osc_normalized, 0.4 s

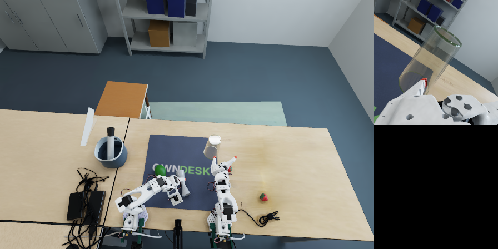R 259 -180 99, 96 5 -27, 19 -83 52, 98. L 133 11 62, 26 -36 -90, -32 85 -43, 47. Camera -138 -23 971, 55 0 -83, 5 -100 3

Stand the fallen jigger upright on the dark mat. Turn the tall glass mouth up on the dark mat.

[0.022, 0.090, 0.034, 0.397, -0.135, 0.011, -0.70, -0.028, -0.068, -0.002, 0.010, 0.001, -0.092, 0.20]
